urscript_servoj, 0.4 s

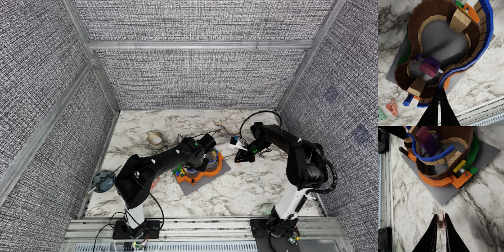R joints 4 107 73 -63 -37 -69, 301 -181 83, -13 60 -79, 92 -23 -32, 12. L joints -48 103 80 -55 -3 -22, 256 27 101, 18 -12 -98, -45 -89 3, 3. Camera -127 75 880, 64 -1 -77, -1 -100 0
servoj([0.0655, 1.8636, 1.2761, -1.0964, -0.6437, -1.2043]) # right
rq_move(221) # right
servoj([-0.8463, 1.7979, 1.3886, -0.9517, -0.0527, -0.3778]) # left
rq_move(248) # left

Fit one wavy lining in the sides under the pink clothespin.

servoj([0.0066, 1.9268, 1.2917, -1.0099, -0.9245, -1.5235]) # right
rq_move(255) # right
rq_move(255) # left
